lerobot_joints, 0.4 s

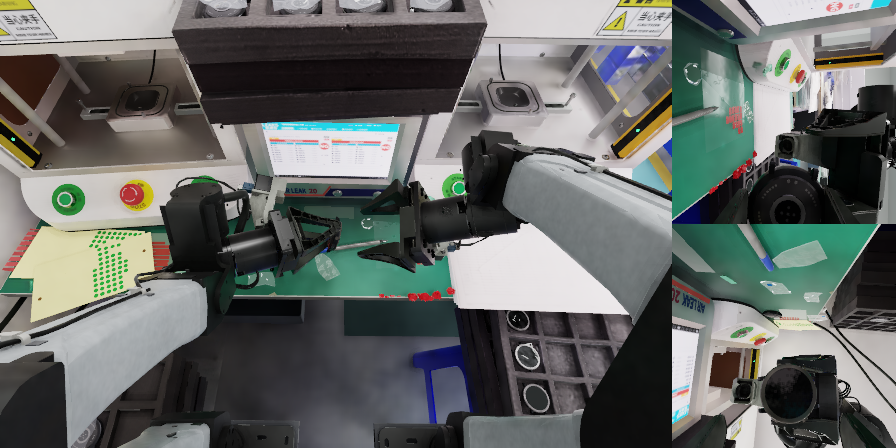R joints -6 92 57 -54 -60 85, 282 -42 141, 10 86 -50, -99 6 -9, 69. L joints 2 81 23 25 65 -52, 285 16 130, 38 -89 -23, -3 -27 96, 45. Camera 55 4 548, 51 0 -86, 1 -100 0
{"right_j1.pos": -6.1, "right_j2.pos": 91.8, "right_j3.pos": 57.4, "right_j4.pos": -53.9, "right_j5.pos": -59.9, "right_j6.pos": 85.4, "right_grip.pos": 75, "left_j1.pos": 1.7, "left_j2.pos": 80.6, "left_j3.pos": 22.8, "left_j4.pos": 24.6, "left_j5.pos": 64.9, "left_j6.pos": -51.8, "left_grip.pos": 49}

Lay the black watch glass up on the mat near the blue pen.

{"right_j1.pos": -5.5, "right_j2.pos": 91.1, "right_j3.pos": 57.3, "right_j4.pos": -53.4, "right_j5.pos": -61.3, "right_j6.pos": 86.5, "right_grip.pos": 74, "left_j1.pos": -0.1, "left_j2.pos": 79.1, "left_j3.pos": 19.8, "left_j4.pos": 33.7, "left_j5.pos": 60.5, "left_j6.pos": -66.2, "left_grip.pos": 42}
